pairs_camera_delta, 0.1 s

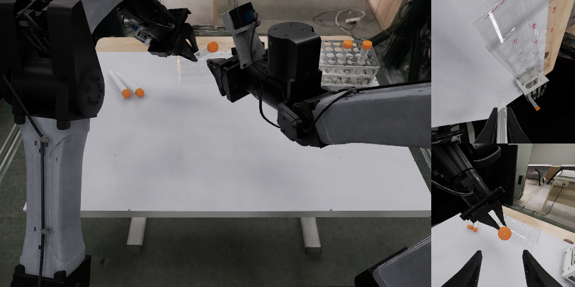R 16 -161 576, -55 -50 67, 82 -47 32, 55. L -49 -198 678, 55 35 76, 41 -91 12, 13. Camera 559, 0 -59 -81

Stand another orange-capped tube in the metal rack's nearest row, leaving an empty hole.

R: position x=-2 y=-11 z=-7 rotation rx=+2.0 ry=-1.2 rz=+0.9 grip=+1 | L: position x=+0 y=+0 z=-6 rotation rx=+0.4 ry=+0.4 rz=+0.3 grip=-13
